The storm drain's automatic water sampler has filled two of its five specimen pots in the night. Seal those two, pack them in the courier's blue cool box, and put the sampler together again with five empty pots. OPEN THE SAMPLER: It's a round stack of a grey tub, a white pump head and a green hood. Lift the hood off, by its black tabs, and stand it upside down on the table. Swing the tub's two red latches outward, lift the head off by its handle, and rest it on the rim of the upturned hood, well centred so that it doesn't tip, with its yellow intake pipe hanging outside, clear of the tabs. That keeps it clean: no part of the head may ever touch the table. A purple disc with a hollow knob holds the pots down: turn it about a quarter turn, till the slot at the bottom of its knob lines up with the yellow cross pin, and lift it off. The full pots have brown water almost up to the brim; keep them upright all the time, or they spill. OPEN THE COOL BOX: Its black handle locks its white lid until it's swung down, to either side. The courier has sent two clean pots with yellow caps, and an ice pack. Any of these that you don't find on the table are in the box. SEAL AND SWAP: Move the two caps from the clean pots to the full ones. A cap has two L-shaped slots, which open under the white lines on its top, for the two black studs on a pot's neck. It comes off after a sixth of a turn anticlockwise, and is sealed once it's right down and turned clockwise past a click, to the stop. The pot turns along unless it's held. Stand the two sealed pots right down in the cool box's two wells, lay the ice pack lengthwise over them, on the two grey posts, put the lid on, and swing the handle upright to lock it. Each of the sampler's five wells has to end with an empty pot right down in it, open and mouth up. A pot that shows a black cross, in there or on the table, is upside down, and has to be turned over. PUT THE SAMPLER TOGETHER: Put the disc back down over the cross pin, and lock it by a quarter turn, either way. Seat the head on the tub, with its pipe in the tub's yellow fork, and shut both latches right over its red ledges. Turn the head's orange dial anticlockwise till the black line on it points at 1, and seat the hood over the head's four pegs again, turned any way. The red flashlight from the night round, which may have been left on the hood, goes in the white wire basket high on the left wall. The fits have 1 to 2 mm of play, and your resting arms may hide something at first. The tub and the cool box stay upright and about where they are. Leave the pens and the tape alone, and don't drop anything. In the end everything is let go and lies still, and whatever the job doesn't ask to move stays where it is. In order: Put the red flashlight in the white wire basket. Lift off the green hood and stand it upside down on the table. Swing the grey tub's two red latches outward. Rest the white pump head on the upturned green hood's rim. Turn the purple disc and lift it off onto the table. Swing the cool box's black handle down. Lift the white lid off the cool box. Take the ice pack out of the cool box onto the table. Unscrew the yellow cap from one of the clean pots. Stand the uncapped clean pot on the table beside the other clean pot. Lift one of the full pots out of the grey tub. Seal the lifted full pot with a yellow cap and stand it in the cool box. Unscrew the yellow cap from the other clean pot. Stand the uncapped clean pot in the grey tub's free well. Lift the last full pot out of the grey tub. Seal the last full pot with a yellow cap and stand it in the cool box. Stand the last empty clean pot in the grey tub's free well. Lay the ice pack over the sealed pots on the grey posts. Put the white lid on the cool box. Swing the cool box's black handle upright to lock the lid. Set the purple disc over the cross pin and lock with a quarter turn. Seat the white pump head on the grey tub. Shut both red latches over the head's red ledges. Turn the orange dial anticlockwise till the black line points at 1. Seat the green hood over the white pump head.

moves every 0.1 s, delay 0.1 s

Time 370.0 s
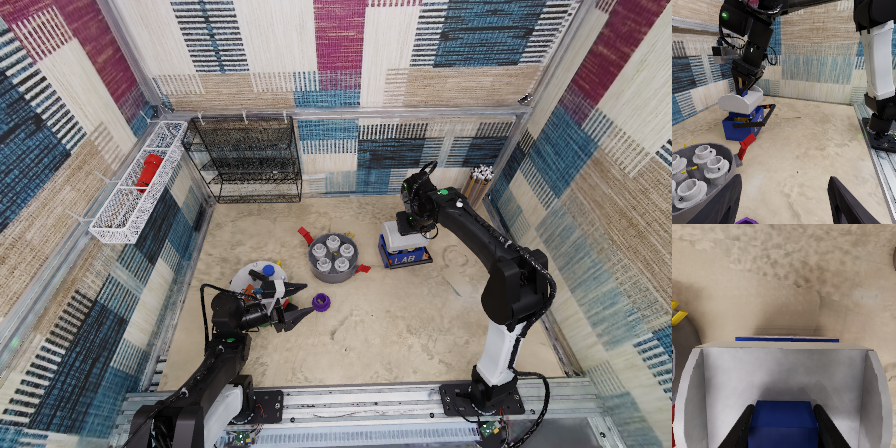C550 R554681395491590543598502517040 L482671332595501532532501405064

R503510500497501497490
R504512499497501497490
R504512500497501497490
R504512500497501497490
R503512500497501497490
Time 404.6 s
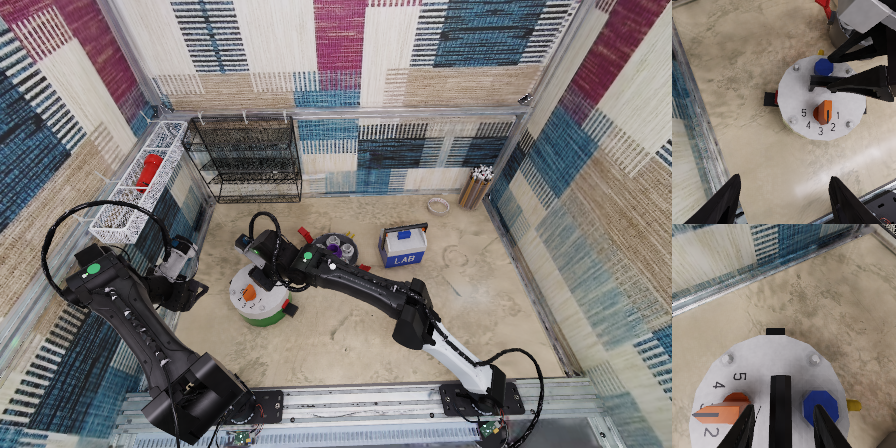C550 R443678356434567535548501588041 L415656334523582552591501458065

R499499502
R499499502
R500497502
R500498502
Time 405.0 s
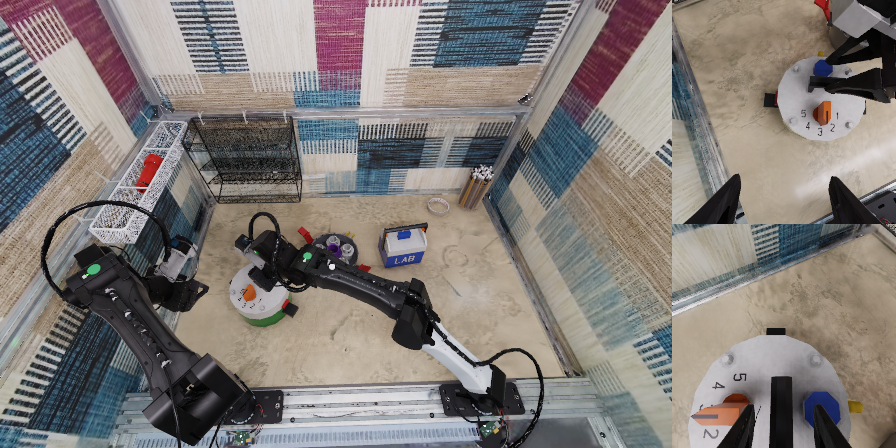C550 R442678356434567535548501588041 L415656334523582553591501458065

R500498501
R500498501
R500498501
R500498501
R501498501
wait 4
R501502501
R501504501
R500513500499499498500
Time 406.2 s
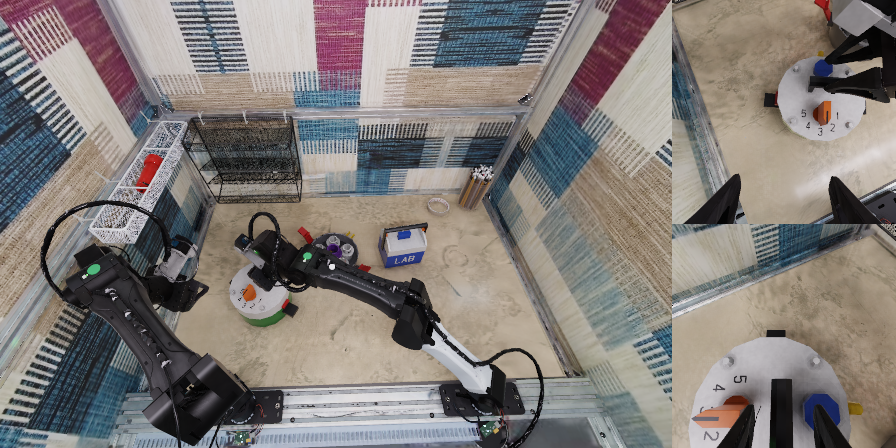C550 R442678356434566535548501588041 L415656334523582553591501458065

R500519499499499496500
R500519498499499496500
R500522498498499496500
R500523499498499496500
